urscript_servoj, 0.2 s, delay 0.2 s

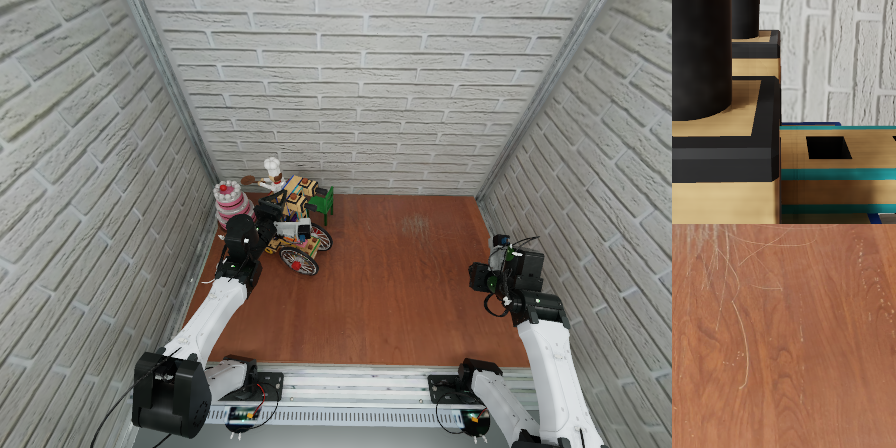R joints -9 48 52 -48 -1 0, 258 -342 213, 70 -10 -71, -14 -99 0, 50. L joints -9 67 47 21 13 88, 398 204 330, 93 -37 1, -1 -4 -100, 63. Camera -115 67 889, 62 0 -79, 1 -100 1
servoj([-0.1494, 0.8384, 0.9038, -0.8361, -0.0123, -0.0066]) # right
rq_move(117) # right
servoj([-0.1579, 1.1730, 0.8290, 0.3610, 0.2249, 1.5373]) # left
rq_move(81) # left

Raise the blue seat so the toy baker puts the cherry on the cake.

servoj([-0.2383, 1.1604, 0.7167, 0.5279, 0.1278, 1.5288]) # left
rq_move(193) # left
